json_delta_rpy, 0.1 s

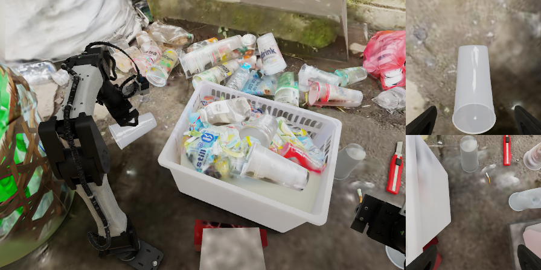R 277 -277 302, 47 -1 -88, 0 -100 1, 94. L 339 435 131, 19 -12 -97, -46 -89 2, 92. Camera 20 -15 832, 44 24 -87, 46 -89 -1

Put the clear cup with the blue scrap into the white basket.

{"left": {"position": {"x": 0.2, "y": 0.1, "z": 0.5}, "grip": 0.99}}
